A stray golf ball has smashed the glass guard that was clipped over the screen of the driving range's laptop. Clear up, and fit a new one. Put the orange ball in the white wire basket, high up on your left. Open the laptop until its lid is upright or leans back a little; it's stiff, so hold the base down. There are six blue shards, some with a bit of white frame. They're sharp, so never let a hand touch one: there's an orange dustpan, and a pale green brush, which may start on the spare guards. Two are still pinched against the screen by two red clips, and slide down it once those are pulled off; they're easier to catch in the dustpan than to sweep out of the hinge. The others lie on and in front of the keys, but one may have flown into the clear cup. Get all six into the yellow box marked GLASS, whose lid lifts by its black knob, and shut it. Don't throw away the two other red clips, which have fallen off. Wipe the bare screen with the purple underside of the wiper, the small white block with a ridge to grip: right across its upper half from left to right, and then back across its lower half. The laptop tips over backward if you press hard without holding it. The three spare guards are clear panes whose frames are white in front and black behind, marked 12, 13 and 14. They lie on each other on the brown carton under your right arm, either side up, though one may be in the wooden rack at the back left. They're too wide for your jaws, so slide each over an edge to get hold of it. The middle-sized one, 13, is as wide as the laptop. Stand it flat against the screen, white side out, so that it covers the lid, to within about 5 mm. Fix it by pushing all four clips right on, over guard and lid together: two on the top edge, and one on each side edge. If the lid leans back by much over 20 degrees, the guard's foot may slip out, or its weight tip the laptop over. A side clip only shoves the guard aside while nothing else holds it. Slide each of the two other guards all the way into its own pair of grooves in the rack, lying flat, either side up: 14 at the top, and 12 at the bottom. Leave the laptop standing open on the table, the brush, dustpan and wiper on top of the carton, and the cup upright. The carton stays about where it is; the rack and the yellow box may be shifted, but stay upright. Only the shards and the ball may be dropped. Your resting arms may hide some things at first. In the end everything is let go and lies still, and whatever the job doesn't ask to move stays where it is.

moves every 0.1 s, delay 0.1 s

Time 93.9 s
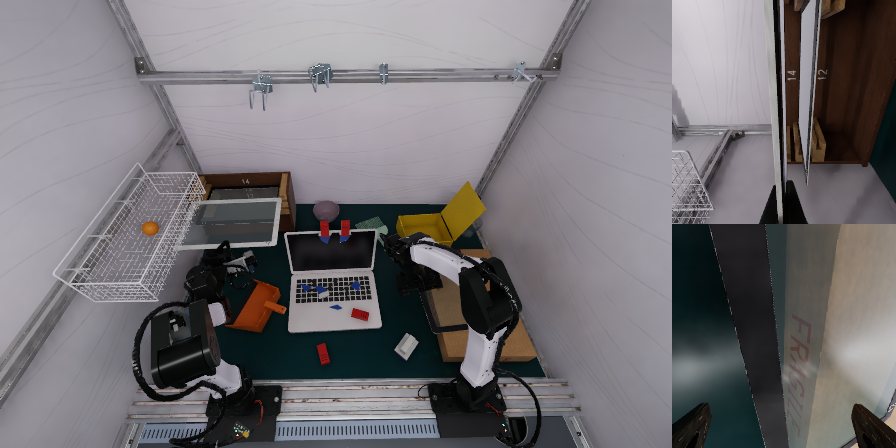C548 R570707359545590497590455500092 L409673389496501600496600499005

R506497503
R505497503
R503498503
R501499502
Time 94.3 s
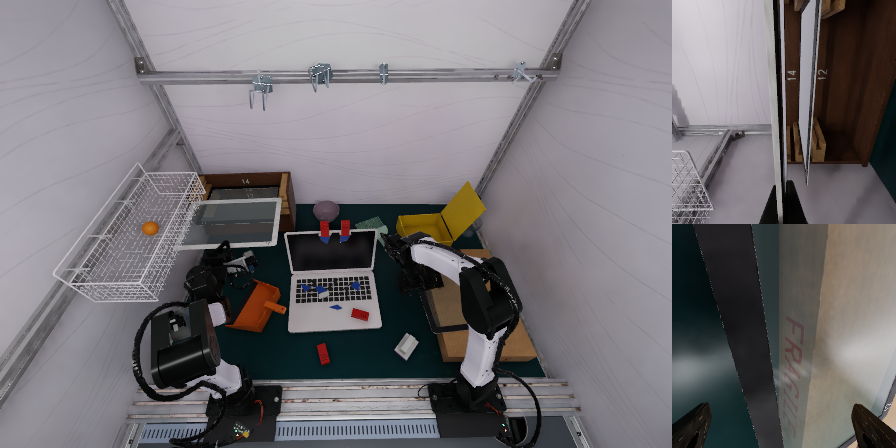C548 R571706360546589498589454499092 L409673389496501600496600499005

hold
hold
hold
R502493495497498499500
R503485491494497498500 L501498500501501501496
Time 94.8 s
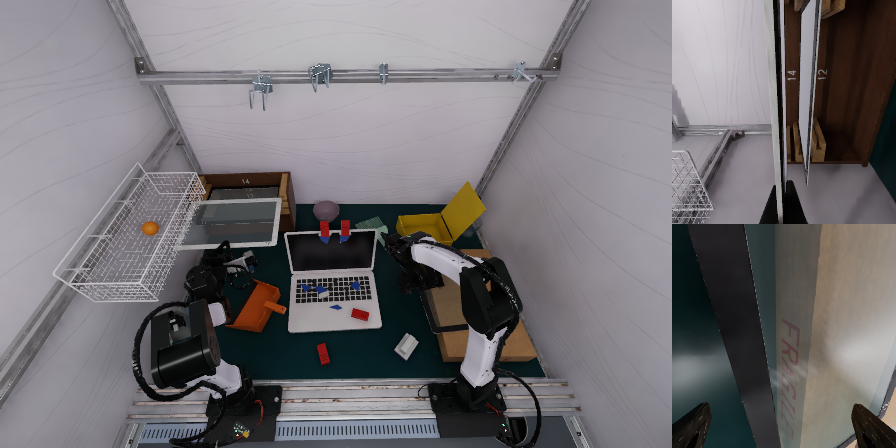C548 R571706360546589498589454500092 L409673389496501600496600499005

R504473495496495499500 L501498500
R504464500498493500500 L501498500
R525461501499494501500
R545461500498495502500
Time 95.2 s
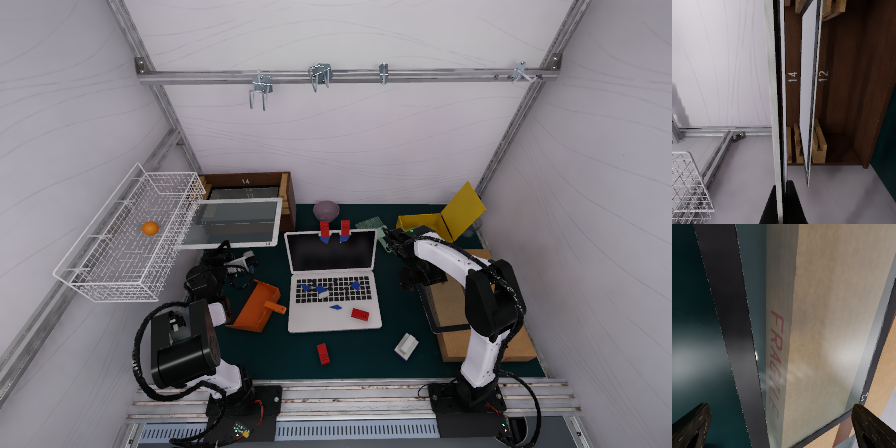C548 R572696361545589500589455504092 L410672389497501600496600499005

R563464498497497501500
R567466499497497501500
R564468500497495500500
R562469502497494500500
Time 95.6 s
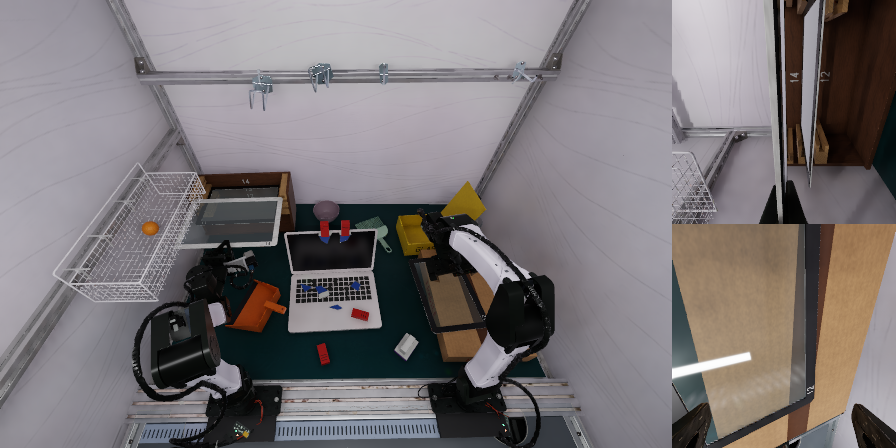C548 R595683361544590499590456500092 L410672389498500600495600500005

R563470502497495499500
R564471503497496498500
R557475502498496498500
R550480502498497498500
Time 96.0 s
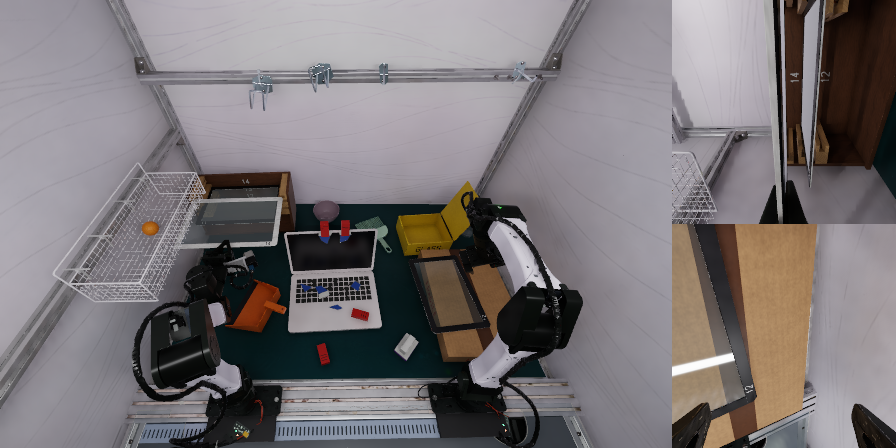C548 R617672360545589499589455497092 L410672389498500600495600500005

R534490503498497499500
R522496505498498500500
R509505506497497501500
R504509507497498501500
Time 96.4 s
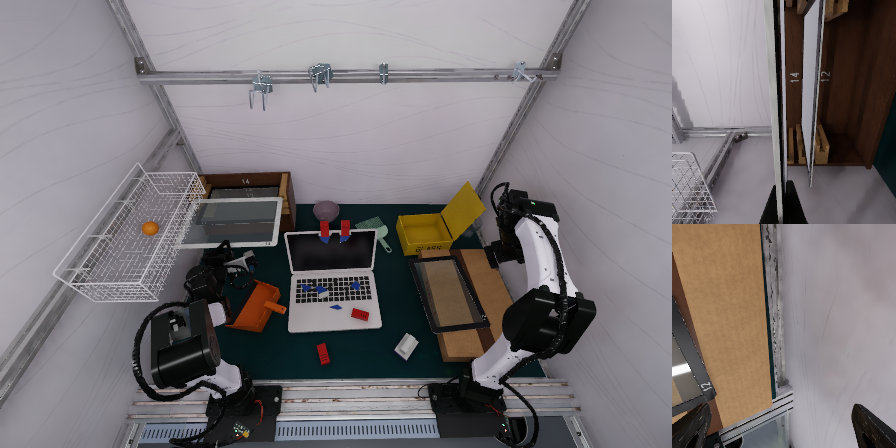C548 R627666359547588499588453497092 L410672389498500600495600500005

R500511508497498501500
R500510508
R500510508
R500510508
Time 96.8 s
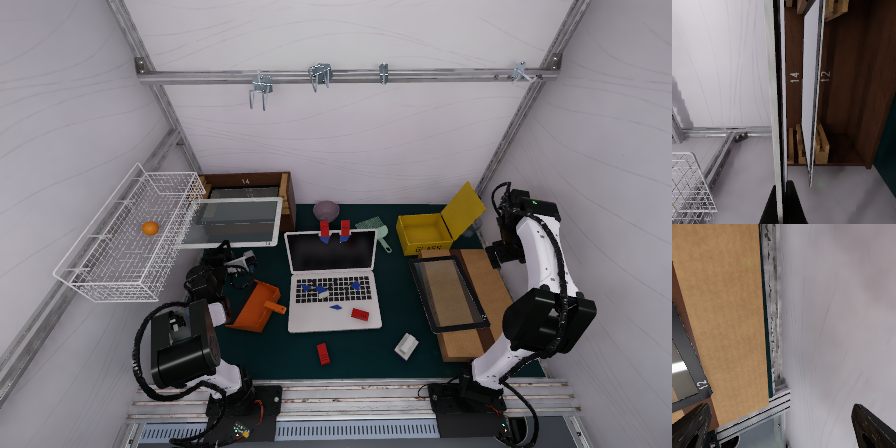C548 R627666359547588498588453498092 L410672389498500600495600500005

R500509508
R500505506
R499502505
R499500503
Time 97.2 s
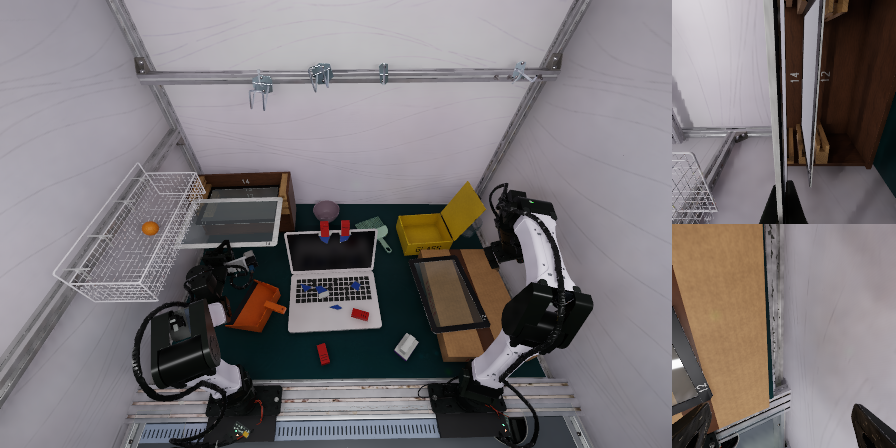C548 R628669360547588497588453500092 L410672389498500600495600500005

R499500502
R499500501
hold
hold
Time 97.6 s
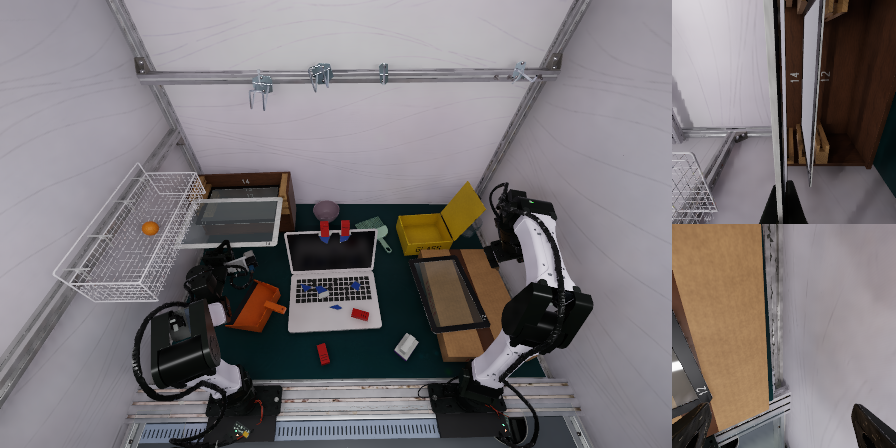C548 R628669361547588497588453499092 L410672390498500600495600500005

hold
L499500503
L498499506
L498498506
L498497507
L498498508
L499500507
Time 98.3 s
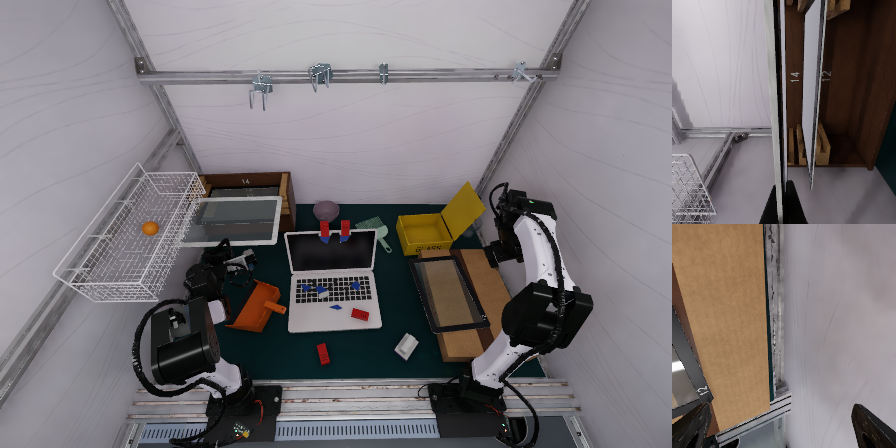C548 R628669361547588498588453499092 L409672391498500600495600500005

L499500508
L500500508
L500499507
L500500508
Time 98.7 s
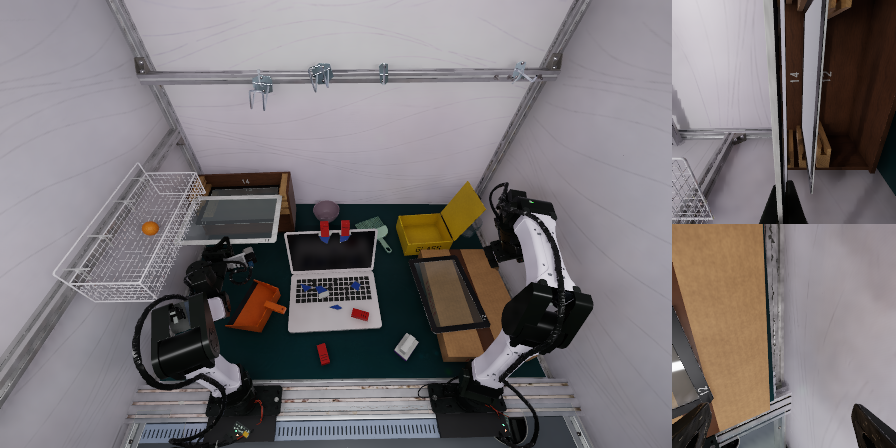C548 R628669361547588498588453499092 L409672394498500600495600500005

L500501508
L500501507
L501501504
hold
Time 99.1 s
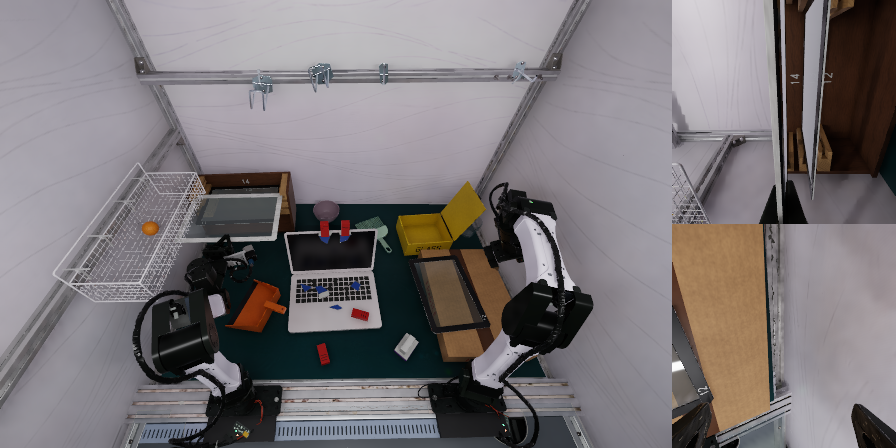C548 R628669361547588498588453499092 L408672395498500600495600500005

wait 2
L498500511
L496500521499498500496
L496500528
L497500528498497499496
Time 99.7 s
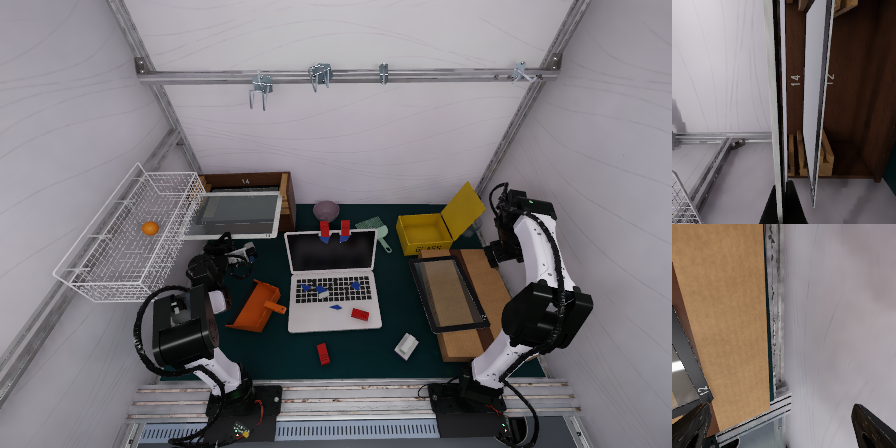C548 R628669361547588498588453499092 L408672401499500600495600500005

L497501527498497499496
L497501527498498499495
L497502527
L498502525
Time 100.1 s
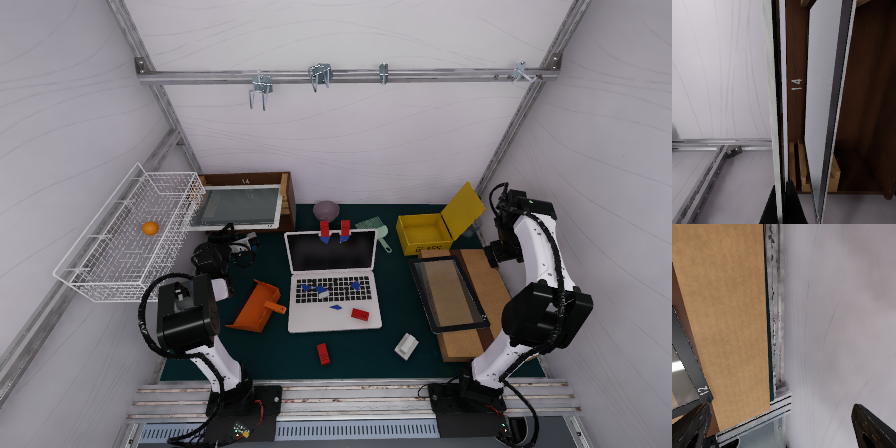C548 R628669361547588498588453499092 L408671410498500600495600500005

L499502518
L499503515
L499503513
L498503513
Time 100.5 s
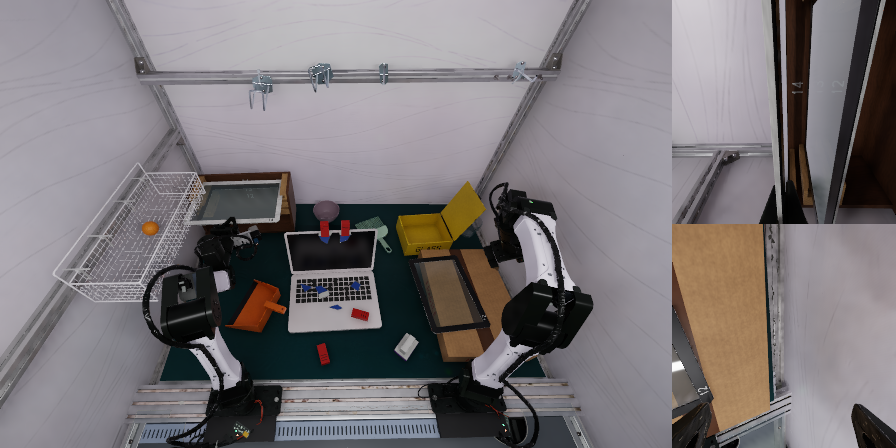C548 R628669361547588498588453499092 L408671416497500600495600500005

L499503509
L499503508
L499503508
L499503510
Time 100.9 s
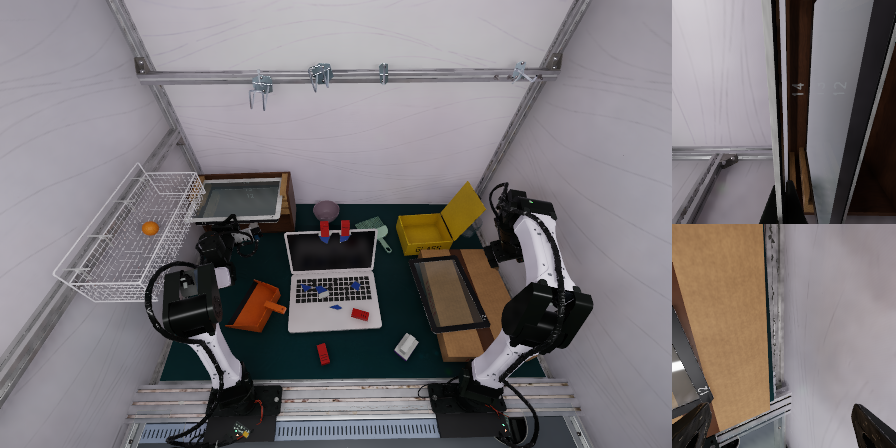C548 R628669361547588498588453499092 L408671418497500600495600500005

L500503510
L500503508
L500503505
L500503503
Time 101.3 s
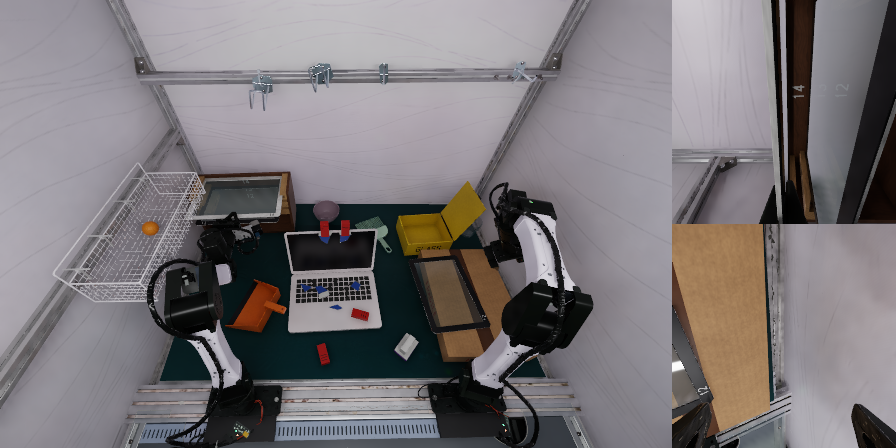C548 R628669361547588498588453499092 L408671421497500600495600500005

L500503503
L500503503
L499503503
L500503503
L499503503
L499503502
L500503503498500500529
L499503502498500500529
L500505502498500500521
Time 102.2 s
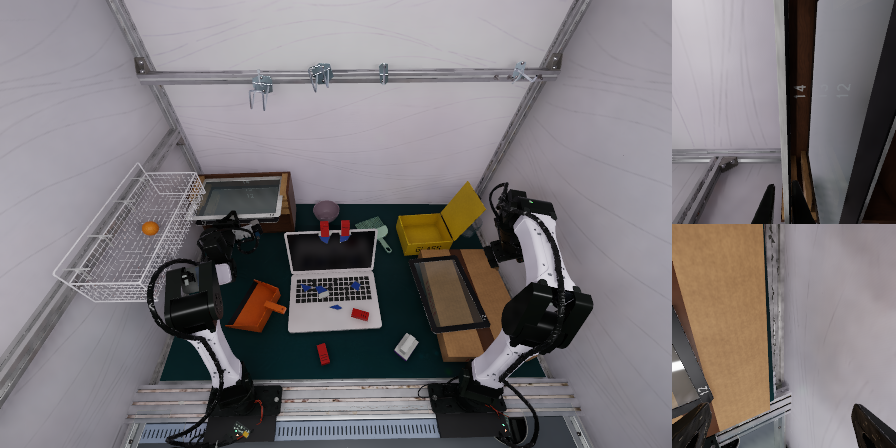C548 R628669361547588498588453499092 L408669422497498600494600502032

L500513499496500499500
L500515498495500498500
L500514498496500499500
L501514498496500499500
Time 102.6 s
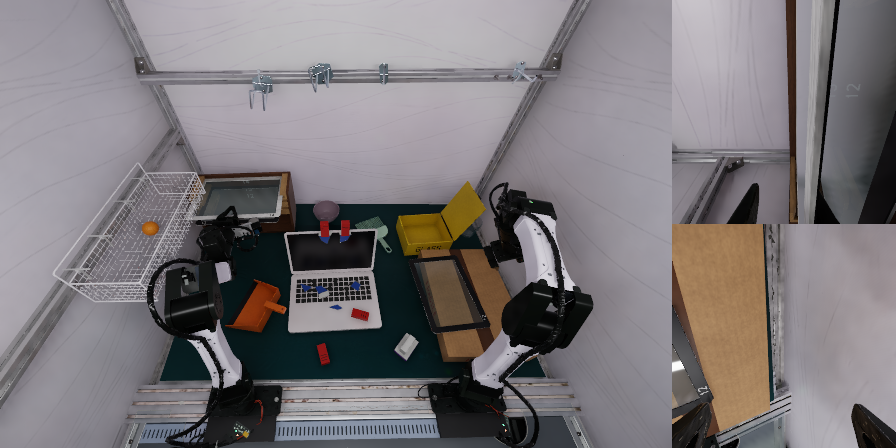C548 R628669360547588498588453499092 L408668422497498600494600502032

L501513498496500499500
L500511496497500499500
L500507494499501499500
L500505490
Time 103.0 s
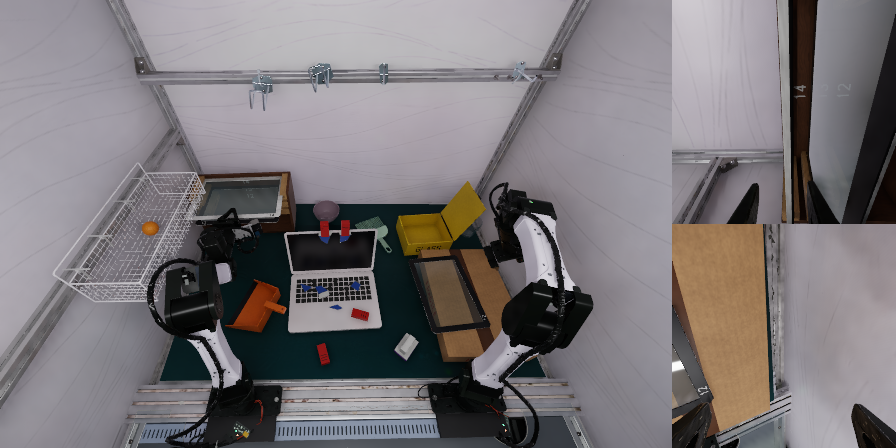C548 R628669360547588498588453499092 L408672421497501600495600499032

L500502487
L500496482
L501488480504501501500
L503488475503502501500
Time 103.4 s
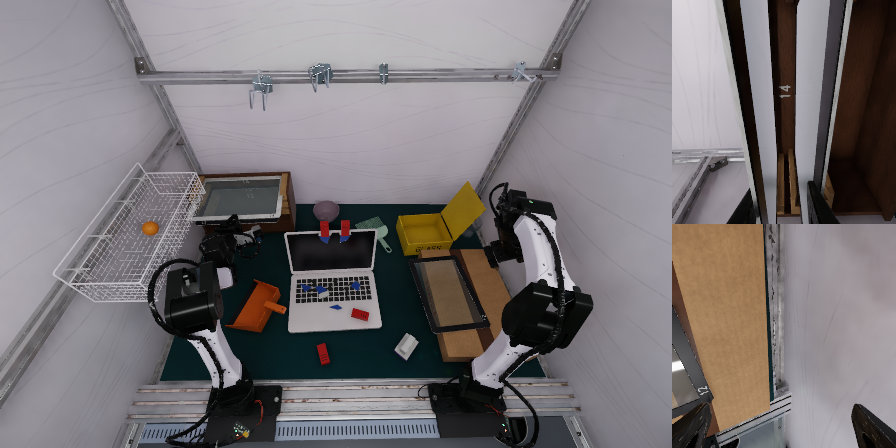C548 R628669360547588498588453499092 L409676417497503600496600497033

L506489472503503501500
L517491465502506501500
L529492459502508501500
L546487455504512502500
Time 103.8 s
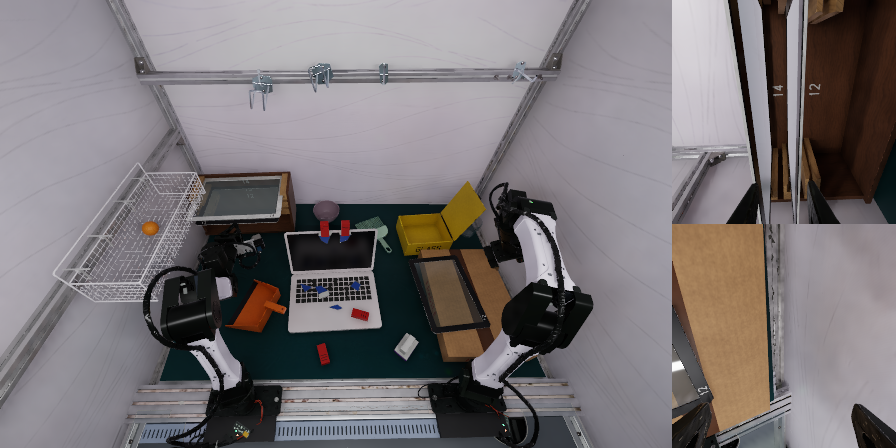C548 R628669360547588498588453499092 L413680406499508600497600492033

L557481456507515503500
L568481458508519502506
L570484460507520502506
L570485462507521501506
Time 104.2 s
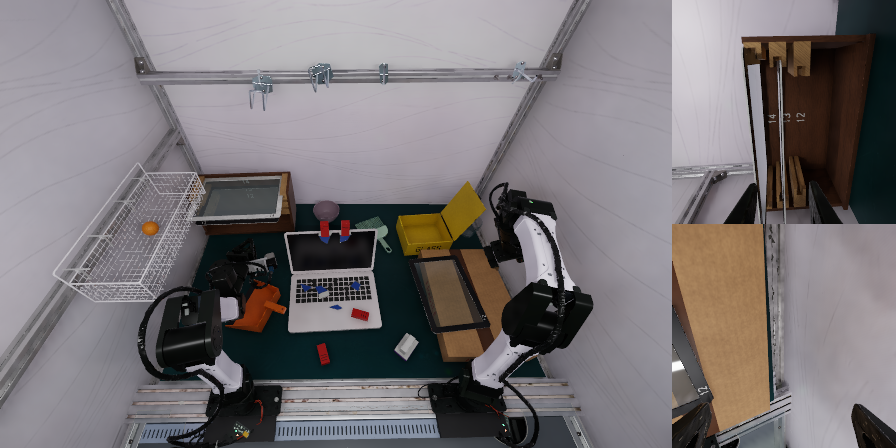C548 R628669360547588498588453499092 L432682392515509598495600491038

L571486464507522500500
L573487468507524500500
L574489470506525500500
L576485475507526499505
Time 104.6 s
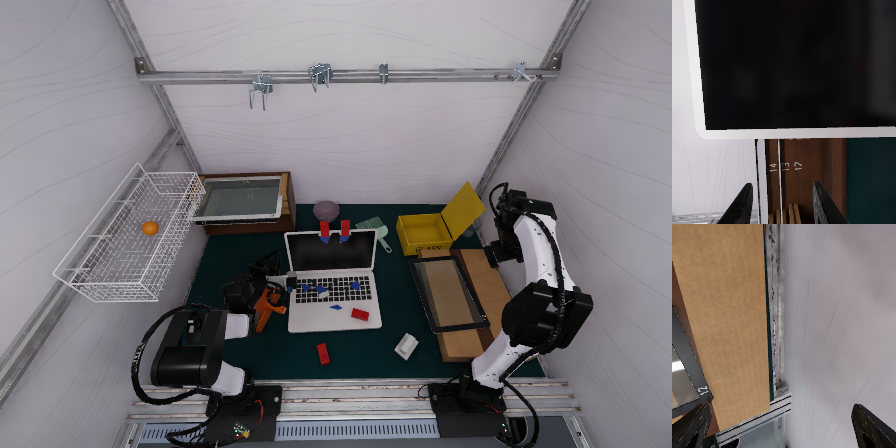C548 R628669360547588498588453499092 L457683381539509591493600493040

L578482479508527499505
L579484481507527499500
L580489484506527499500
L580492486505527499500
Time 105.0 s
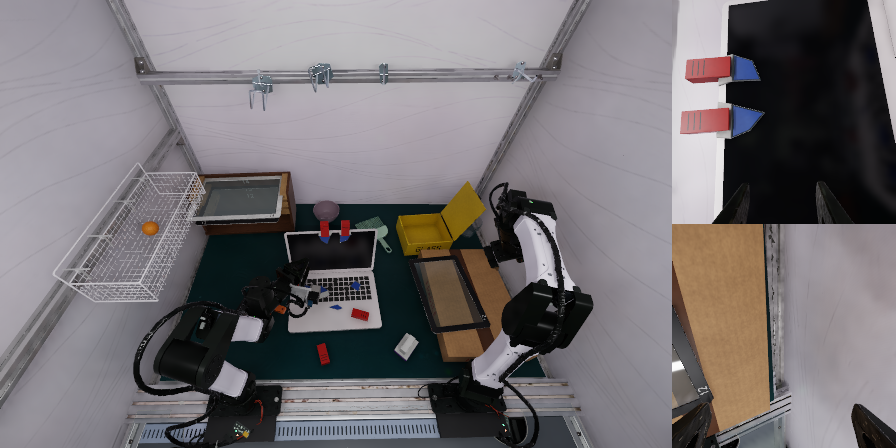C548 R628669360547588498588453499092 L483684374564509576491600495045

L580493487504527498500
L579497487503527498500
L579500486502526499500
L579503485501526499500
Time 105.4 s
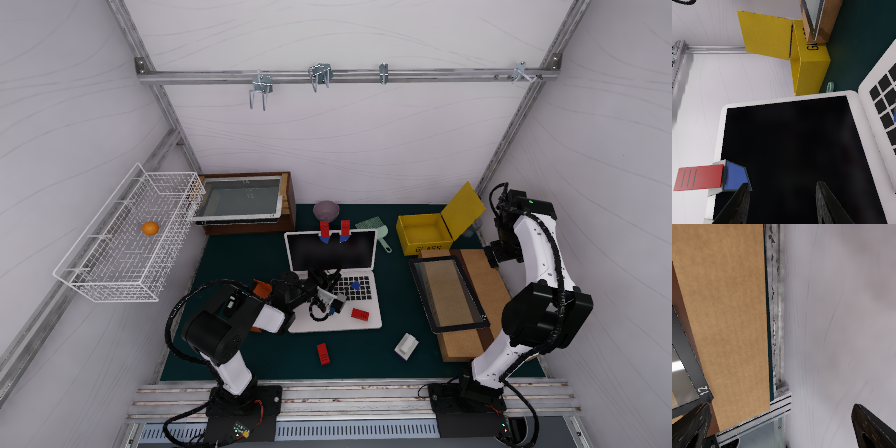C548 R628669360547588498588453499092 L509688370583511555489599496045

L579505483501526499500
L578509483499525499500
L577514482498525500500
L575516482498524500500
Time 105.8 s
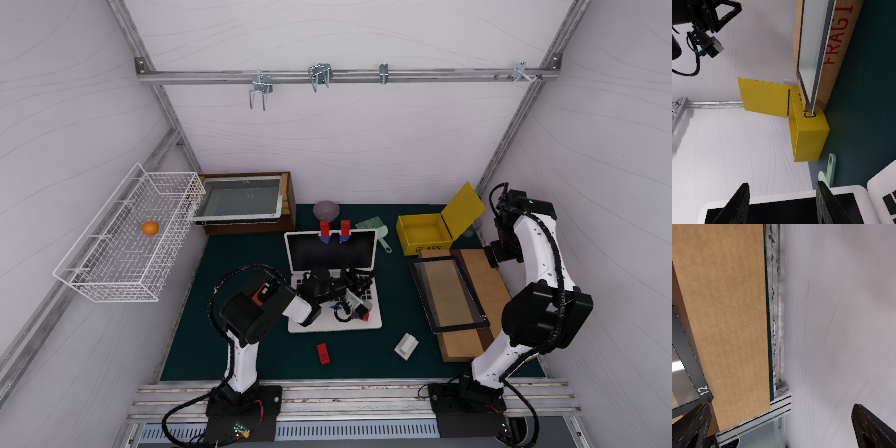C548 R628669360547588498588453499092 L536692365594511532489599498045

L574517482499523500500
L562518487499517500500
L552518492500512500500
L537519495499507500500
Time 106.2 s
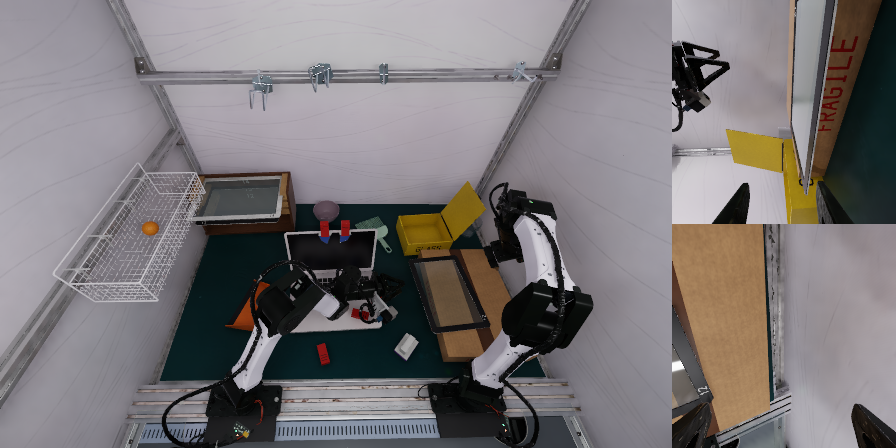C548 R628669360547588498588453499092 L558699361598512513488599500045

L529520497499504500500
L517512498
L509504500
L504495502
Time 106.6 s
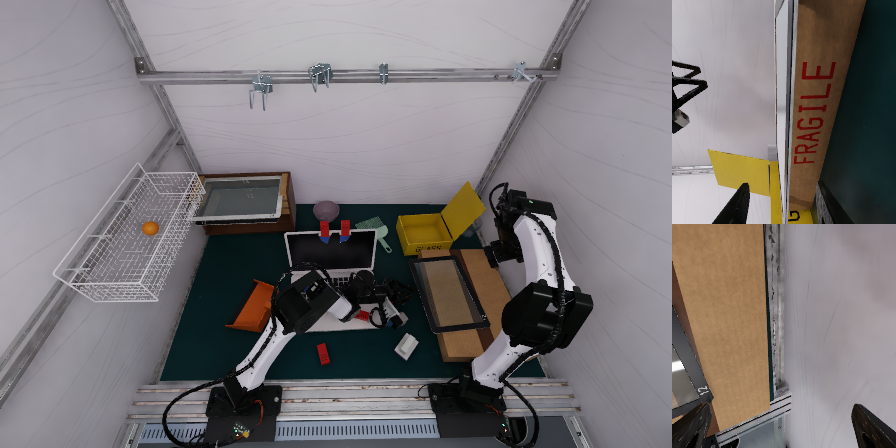C548 R628669360547588498588453499092 L564707359599514509487599499045

L503492504
L503492504
L503492504
L502494503
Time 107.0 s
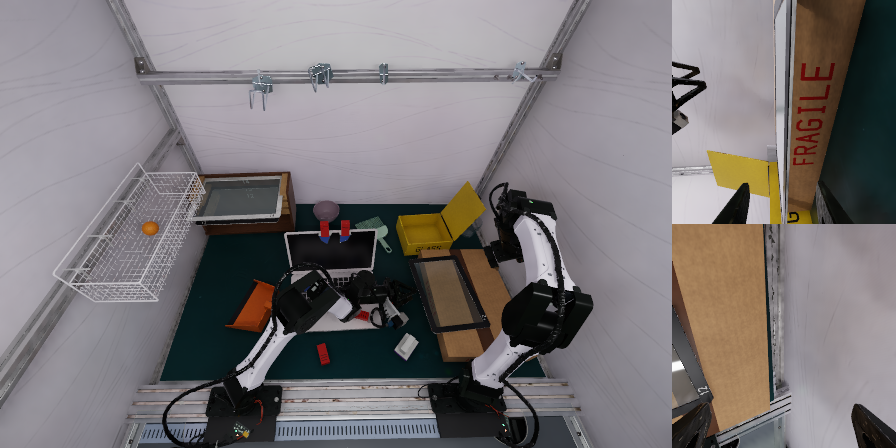C548 R628669360547588498588453499092 L565705359599512510488599499045

L501497501
hold
hold
L505502503499500501500
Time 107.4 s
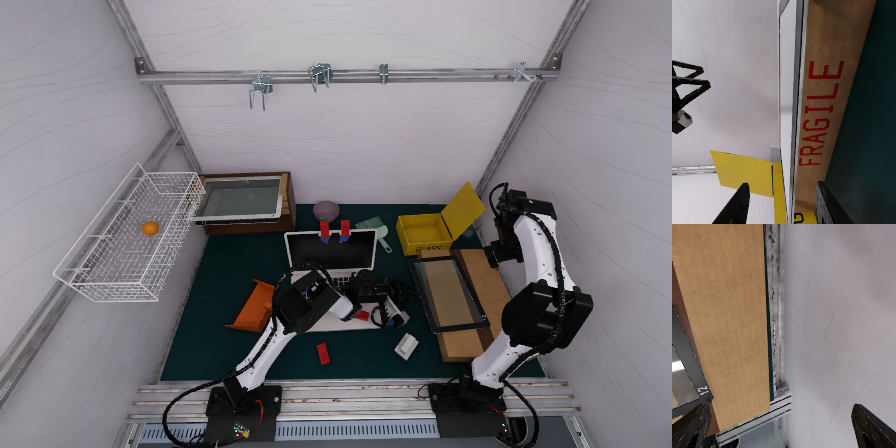C548 R628669360547588498588453499092 L565705360599512510488599499045

L510505506498499503500
L517506505498499503500
L519509503498499503500
L519511499498500503500
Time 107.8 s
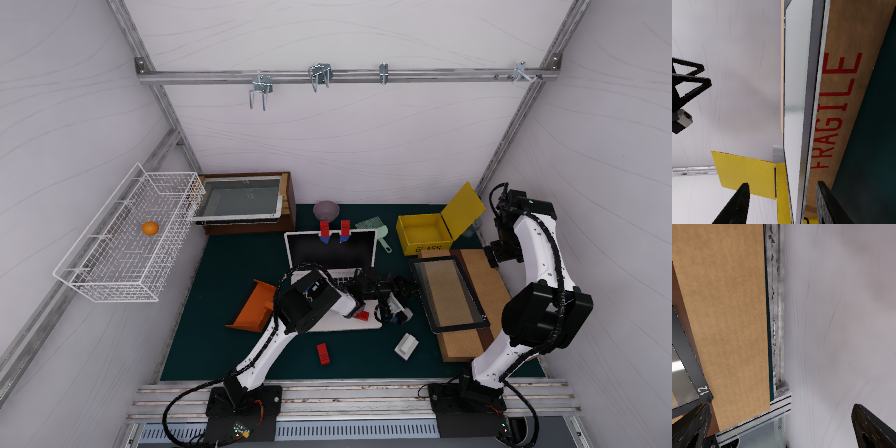C548 R628669360547588498588453499092 L570703362599512510488599500045

L515511497498500503500
L511509498
L509507500
L509506500499499501500
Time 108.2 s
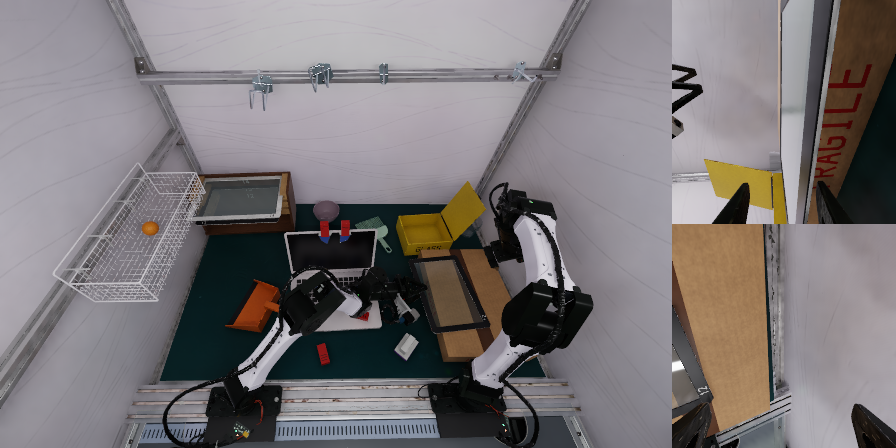C548 R628669360547588498588453499092 L574704361599513509487599499045

L509506500
L509506498500500500500
L509505498
L506504498
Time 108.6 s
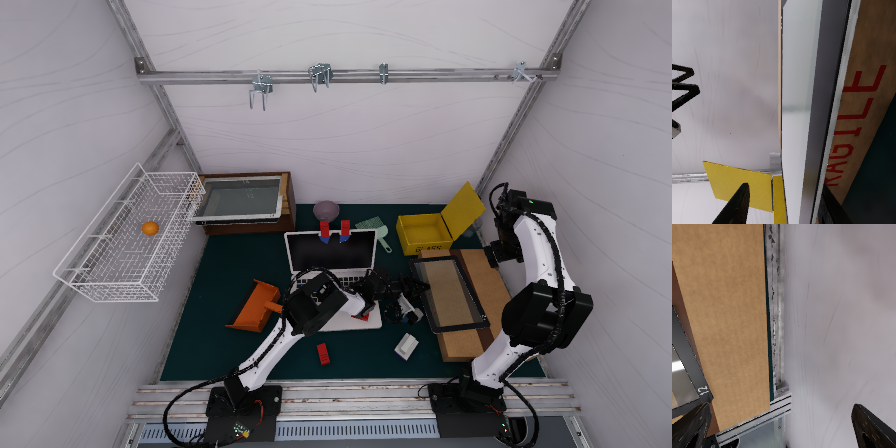C548 R628669360547588498588453499092 L577705362599512509488599499045

L503504499
L502504499
L501504499
L501504499
L501504499
L501504499
L501503499
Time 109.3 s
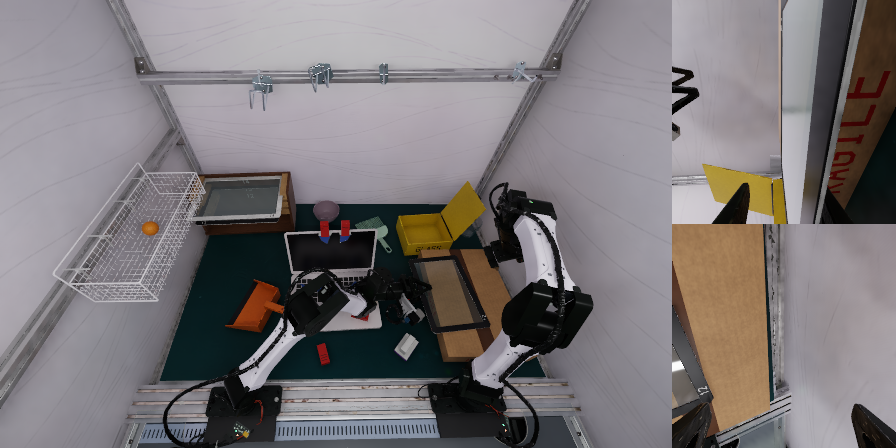C548 R628669360547588498588453499092 L578705361599512509488599499045

L501502499
hold
hold
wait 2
L500499500501500500460
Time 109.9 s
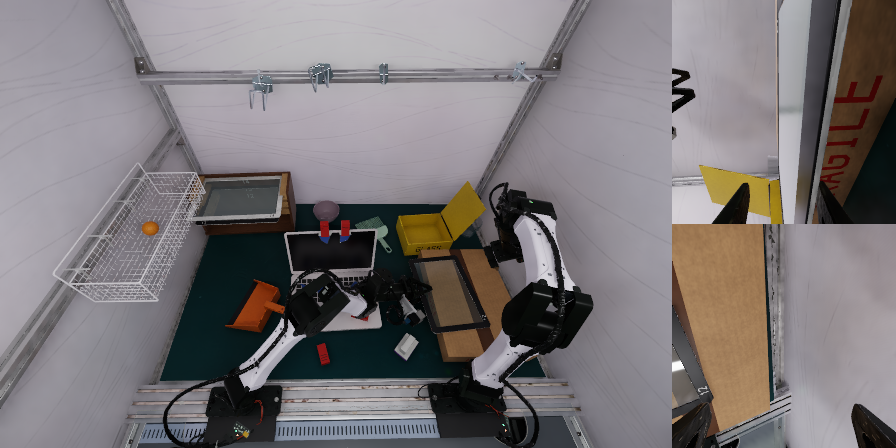C548 R628669360547588498588453499092 L578706361599513509487599499045

L500500500500500500460
L500499500500500500475
L499500500500500500494
L499503500500500501495
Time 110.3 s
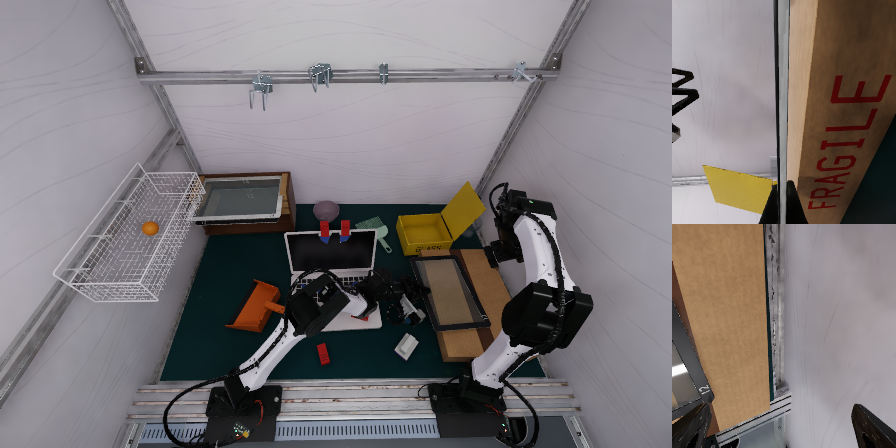C548 R628669360547588498588453499092 L578704361599511509489599501005

L498506500
L498506500
L498506500
L498506500
L498505500
L498505500
L498505499
L499505499
L499505499
L498505499
L499505499
L499505499
L499504499
L499504500
L499504499
L499503499
L499503499
L499503500
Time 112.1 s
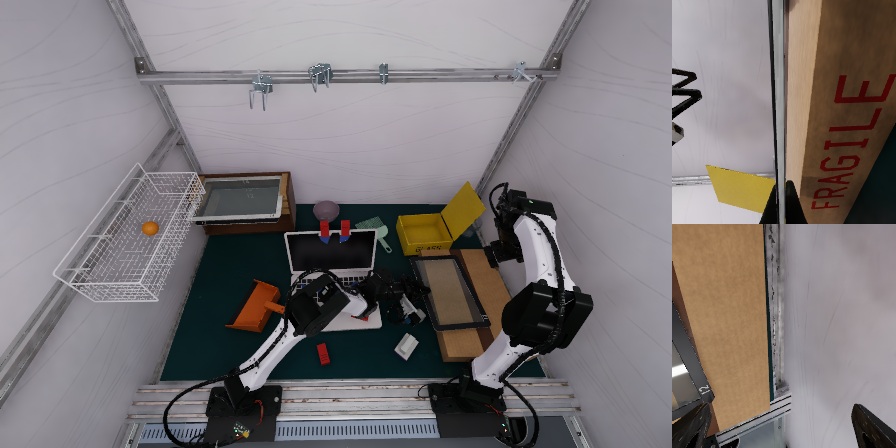C548 R628669360547588498588453499092 L578704361599511509489599501005

L499503500
L499503500
L500503499
L500503500
L500503500
L500502500
L500502499
L500503500
L499502500
L495502500498500503496
L491502499497500505496
L489489498498499506496
L488478496499498506496
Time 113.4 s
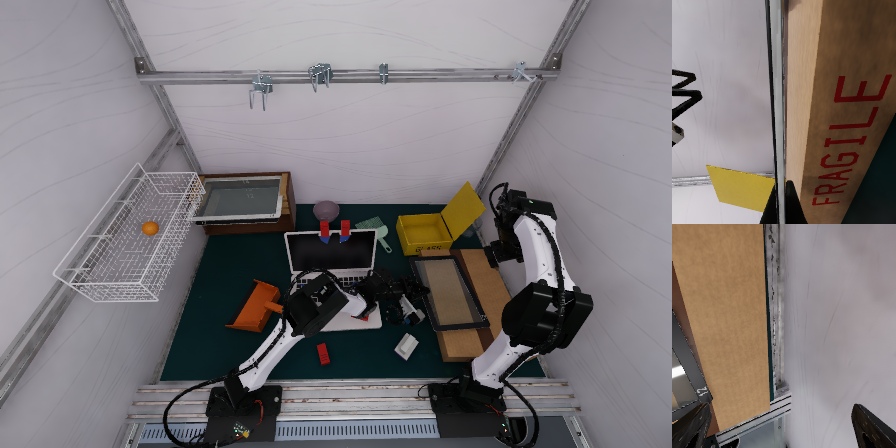C548 R628669360547588498588453499092 L576703360599514510486599501005

L484464493501497505496
L482452491503496504496
L481441488505495503496
L481431487507495501496
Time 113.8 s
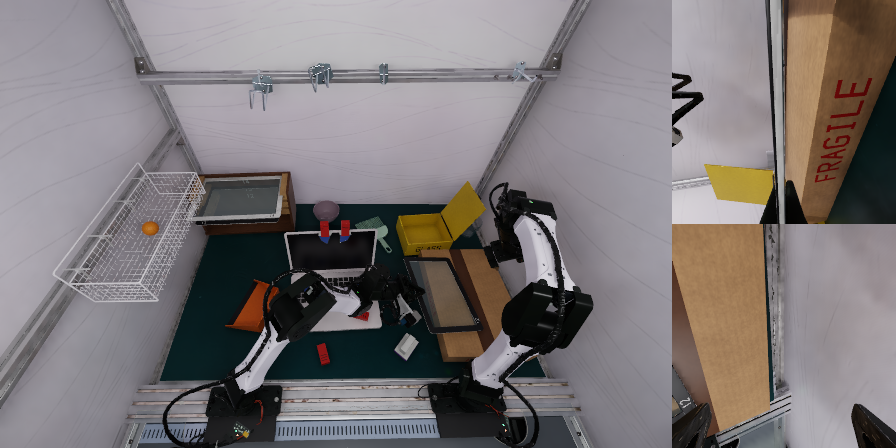C548 R628669360547588498588453499092 L569698356595527512473596498005

L480421489508494499496
L480411489510494497496
L478398495512494493496
L476385501515493490496
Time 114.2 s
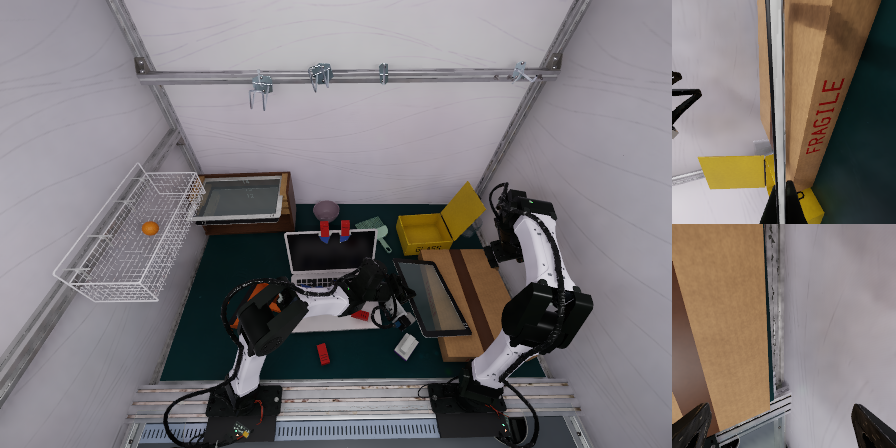C548 R628669360547588498588453499092 L558689351589543516458590493004

L474381502516493488496
L472383501516494487496
L470387501516494487496
L468388503517493485496
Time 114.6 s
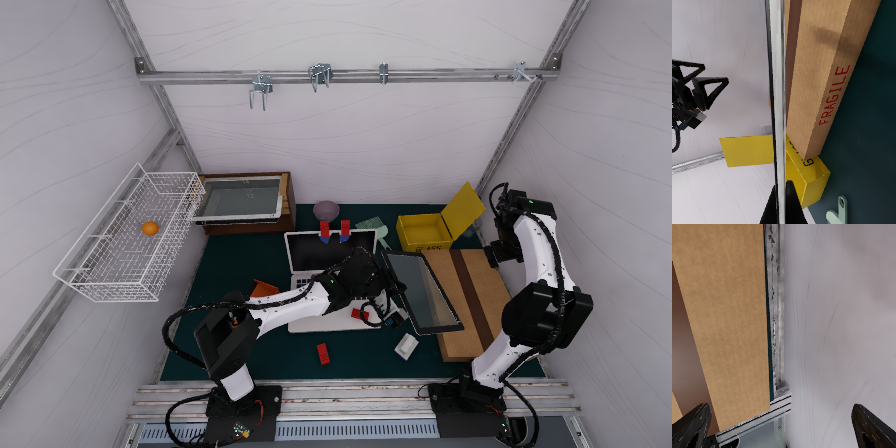C548 R628669360547588498588453499092 L546671347585547522453588493004

L465392504518492484496
L462394504519492482496
L459394505520491480496
L457397506520490478496
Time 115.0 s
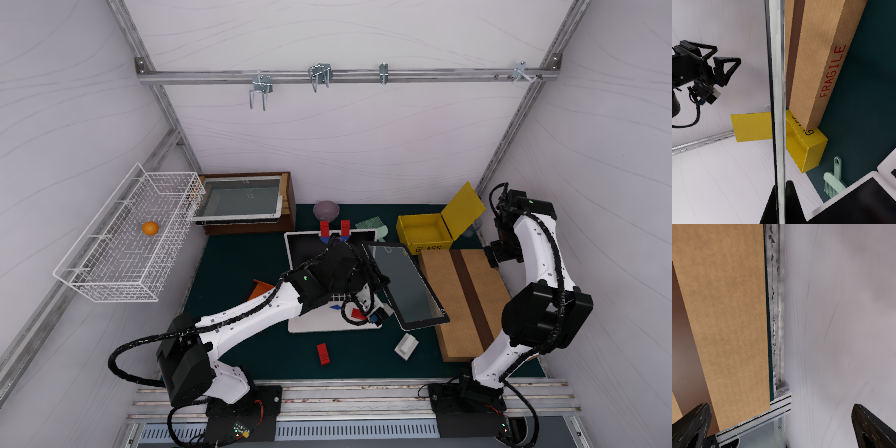C548 R628669360547588498588453499092 L531656345582548531452588492004

R497503503501499501500 L454402508520488476496
R494505505502499503500 L452408509520487475496
R489508504502497504500 L450410512521485473496
R485511502502496505500 L448408514521483471496
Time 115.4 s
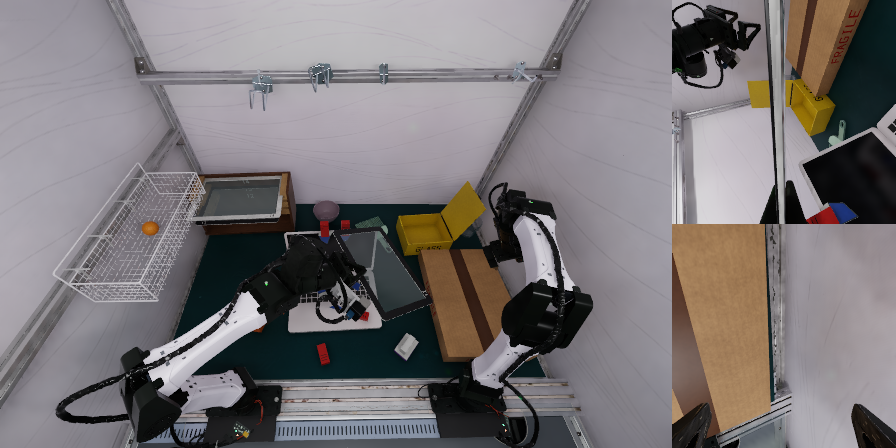C548 R627669361546589498589454500092 L514645346580540545459591492004

R470515498501491506494 L447411517521481469496
R458516496501487507494 L445414519521479469496
R442518493501481509489 L446421521520478469496
R433520492501478511492 L447422522520478468496
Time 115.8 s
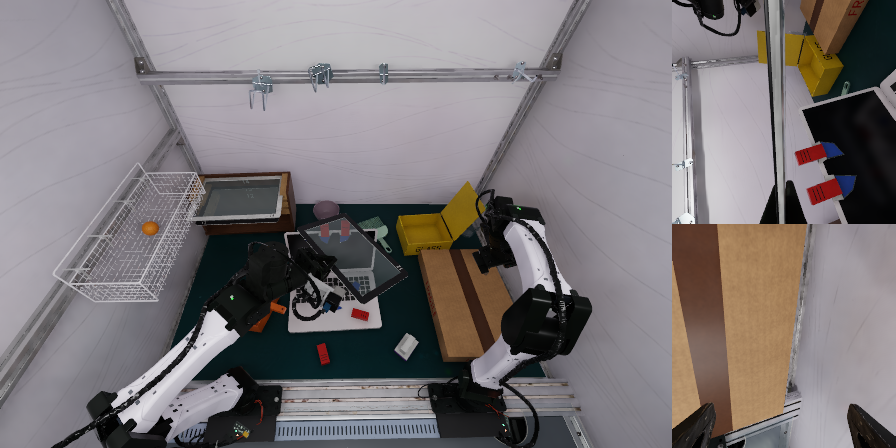C548 R615674358540591502591460512082 L495641352571531564472595485004

R428523492500475511487 L449424522520478468496
R426524492499473512491 L450426520521478469496
R425526493498472512487 L451430518521479470496
R425526492498472512491 L451434517521478471496
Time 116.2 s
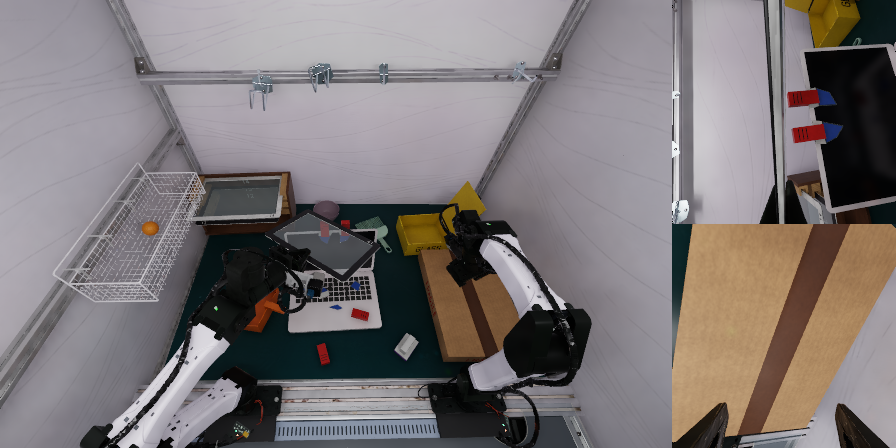C548 R592681354529595510586469540066 L478643359555527579490596475004

R424526492497472511487 L452438514522479472496
R423525491496472511491 L454441511522480474496
R421523492496472511489 L458443506524483476496
R420522493495473511494 L462447503524486478496
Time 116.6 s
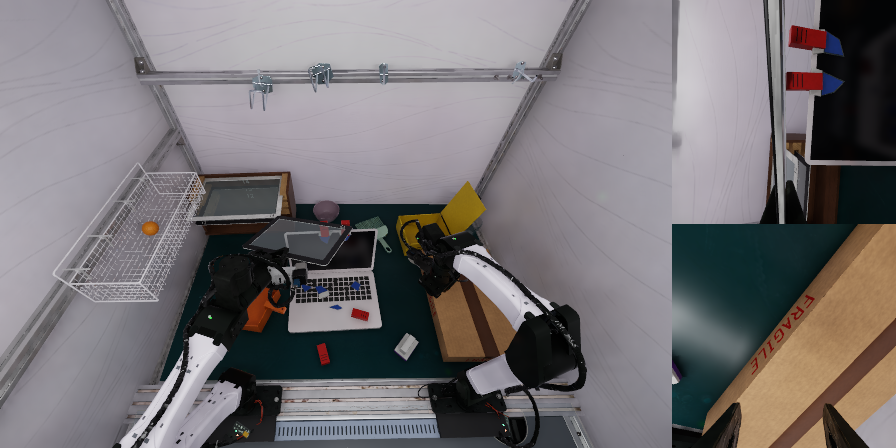C548 R569687350517597515571477567050 L462649363538525589510595469004

R420527491493474510495 L459449502526487482496
R421529489491475509500 L455450502527487485496
R422528487490477508500 L451450502529487488496
R421525488491478508500 L452448501531488491496
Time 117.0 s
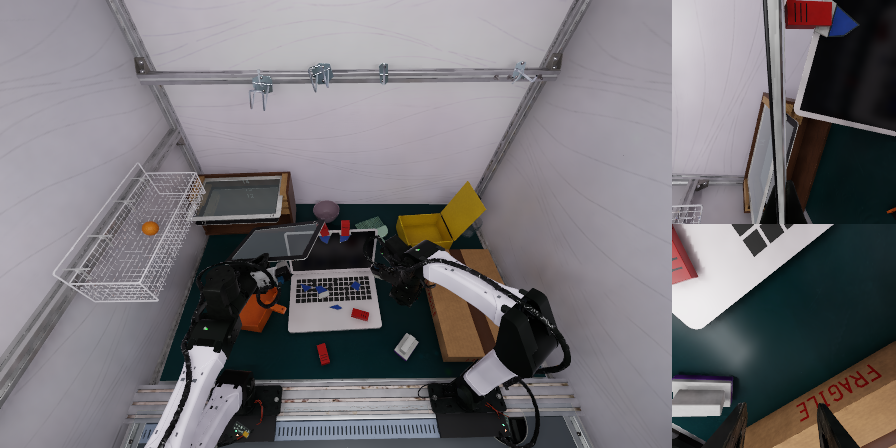C548 R545695345507599510549488586045 L445659364521525594527591470004

R431522489492482506500 L452444501533489494496
R441521489492485505500 L452441502534489497496
R462517493493490502500 L452441503534489502496
R476513496494494500500 L452442503533490506496
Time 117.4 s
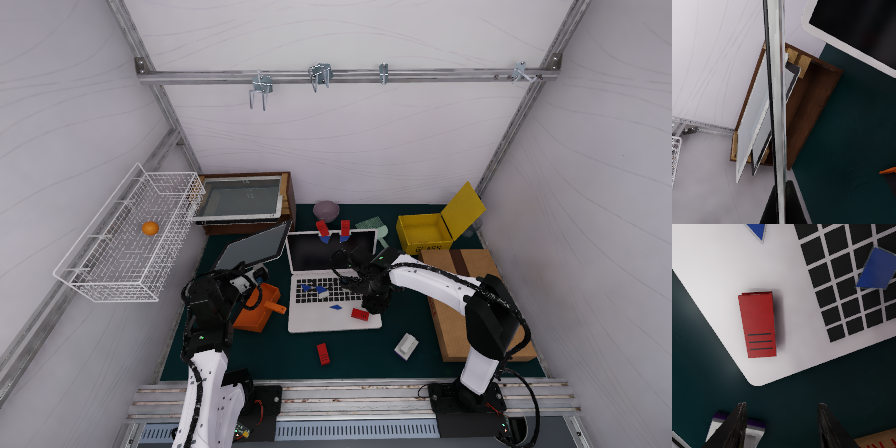C548 R527702342502600504533495594045 L426667364503523597540589478004

R488509498496497500500 L459447504531493512496
R494506498497499500500 L466452504528496517496
R497505497497499500500 L482453505527502524496
R497505497497499500500 L492454505526506531496
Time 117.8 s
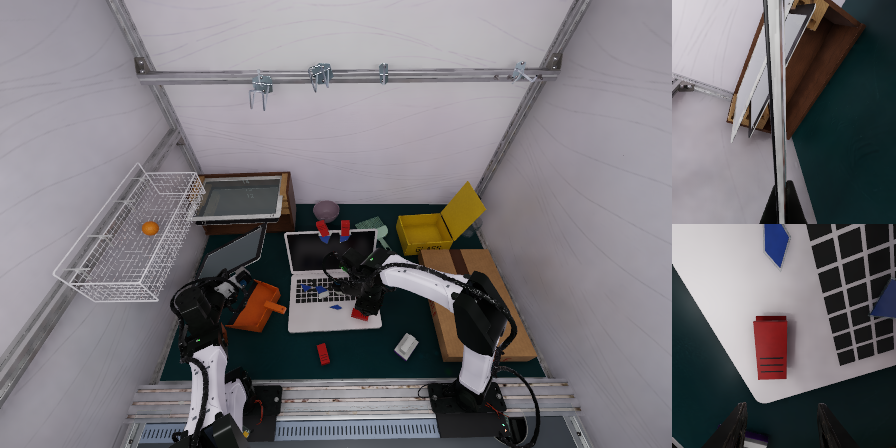C548 R524703342502600504531496595045 L412678363492525596544588480004

R497505498497499500500 L499454506526509536496
R497505498497499500500 L501454507526510538496
R497504498497499500500 L499454509526509539496
R498503498 L497454510526509540496
